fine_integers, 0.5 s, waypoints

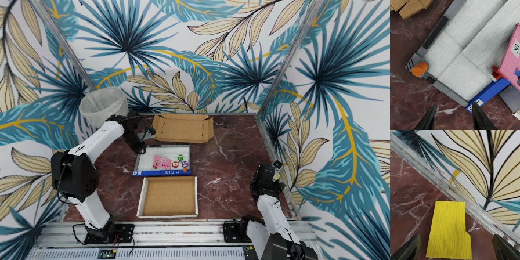R 224 -471 78, 44 -70 -56, -76 -62 18, 89. L 368 220 114, 6 -7 -100, -75 -66 1, 44. Camera -38 -64 798, 62 -1 -78, -1 -100 1
22446,-47114,7753,21995,-9172,10286,8907,36788,22006,11396,28223,-12699,1270,4369

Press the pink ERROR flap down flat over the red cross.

22443,-47119,7752,22009,-9154,10296,8964,33021,15977,14155,29054,-11351,683,3860
